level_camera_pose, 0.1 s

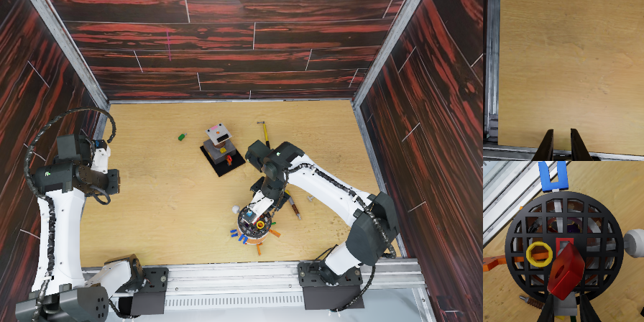R 78 782 286, -17 97 -20, -77 0 64, 22. L -362 706 327, -4 93 37, 99 0 11, 19. Camera 936, 1 86 50, 100 -1 0
R519695322483597480423500564022 L409676332496593537599500511019

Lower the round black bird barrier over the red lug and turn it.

R519695321487597478415501553022 L409676332496593537599500511020
